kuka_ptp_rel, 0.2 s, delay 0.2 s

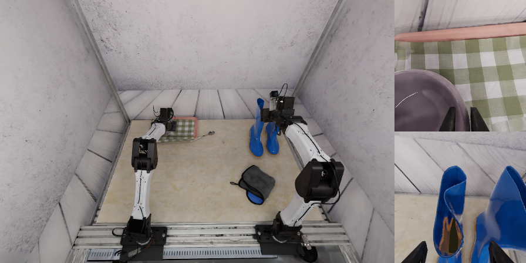R joints 0 99 93 -26 2 -6, 517 -325 289, 85 -6 -52, -1 -99 11, 68. L joints -6 142 118 -24 0 0, 637 235 65, 68 -7 -73, -11 -99 0, 15. Camera -149 63 886, 67 0 -75, -1 -100 0

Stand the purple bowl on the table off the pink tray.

R: PTP_REL {A1 0.02, A2 -1.59, A3 -0.37, A4 -1.06, A5 -0.01, A6 0.03}
L: PTP_REL {A1 0.10, A2 0.25, A3 0.39, A4 0.17, A5 0.14, A6 -0.10}
L: GRIP(0.0)
